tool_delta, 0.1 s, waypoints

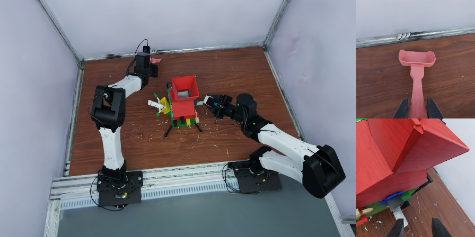R 114 752 480, -72 27 63, 43 -54 72, 29. L -159 828 742, 9 56 82, 100 -2 -10, 18. Camera 936, -2 89 46, 100 2 0

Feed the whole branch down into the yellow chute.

R500500500500501499499 L520500525521507488482
